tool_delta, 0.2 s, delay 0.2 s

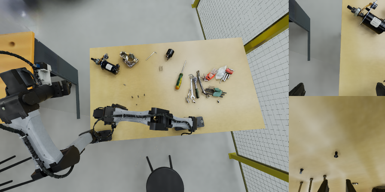R -146 859 83, 10 94 33, -94 -2 35, 24. L -400 591 161, -6 88 48, 99 0 13, 93. Camera 915, 0 98 19, 100 0 0

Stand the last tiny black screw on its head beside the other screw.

R500499502501501501501 L500500500500500500501
